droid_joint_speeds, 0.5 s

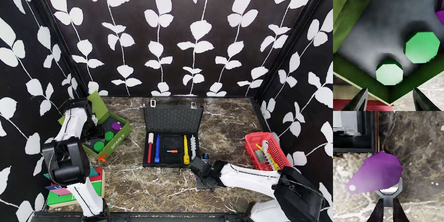R joints 54 83 39 -39 13 51, 170 -142 21, 24 -5 -97, -1 -100 4, 11. L joints 14 105 89 -73 0 1, 333 390 120, 0 0 -100, 23 -97 0, 65. Camera -114 51 893, 64 -1 -77, 0 -100 1

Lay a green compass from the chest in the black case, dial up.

[-0.02, 0.01, 0.00, -0.01, 0.01, 0.01, 1.00, 0.00, 0.00, 0.00, 0.00, 0.00, 0.00, 0.28]
